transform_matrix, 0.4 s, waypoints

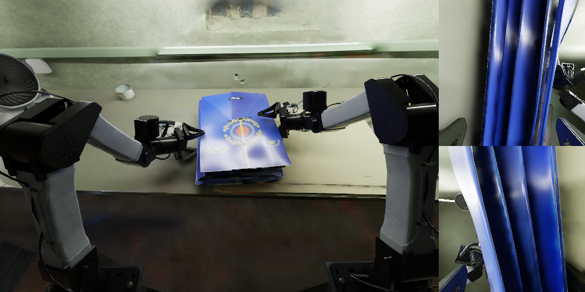R 489 -140 62, 32 89 -31, -10 -29 -95, 91. L 418 103 50, 40 -85 -33, 10 -32 94, 89. Camera -50 10 554, 66 3 -75, -1 -100 -5
right matrix: 0.941 -0.099 0.324 0.489 -0.339 -0.292 0.894 -0.140 0.006 -0.951 -0.309 0.062; gripper: 0.091
left matrix: 0.909 0.105 0.403 0.418 0.414 -0.319 -0.853 0.103 0.039 0.942 -0.333 0.050; gripper: 0.089

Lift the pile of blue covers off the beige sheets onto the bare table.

right matrix: 0.941 -0.100 0.323 0.488 -0.338 -0.292 0.895 -0.140 0.005 -0.951 -0.308 0.062; gripper: 0.092
left matrix: 0.913 0.123 0.388 0.415 0.407 -0.301 -0.862 0.102 0.011 0.946 -0.325 0.054; gripper: 0.090
